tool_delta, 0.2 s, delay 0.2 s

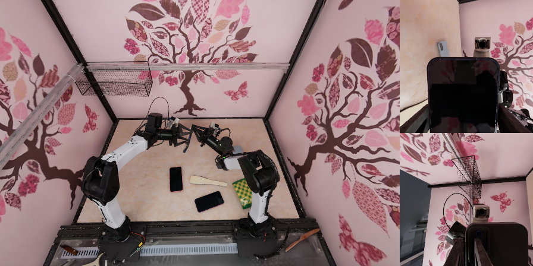R -21 632 553, -78 -27 57, -31 95 4, 14. L -60 658 520, 93 33 18, 34 -94 -4, 75. Camera 893, 0 77 64, 100 0 0

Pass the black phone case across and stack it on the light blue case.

R500498500501500500499 L467510525499489502488
